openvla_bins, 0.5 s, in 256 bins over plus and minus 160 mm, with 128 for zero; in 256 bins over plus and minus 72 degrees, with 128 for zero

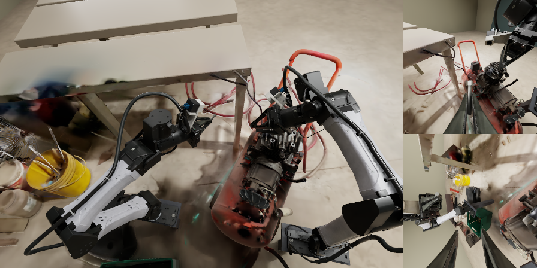R 178 -23 669, -75 23 62, 66 31 68, 36. L 20 -42 678, 80 -37 48, 59 65 -48, 6. Camera 1343, -9 -49 -87

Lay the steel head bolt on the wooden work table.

173 130 140 135 184 125 149 53 54 135 110 101 104 0
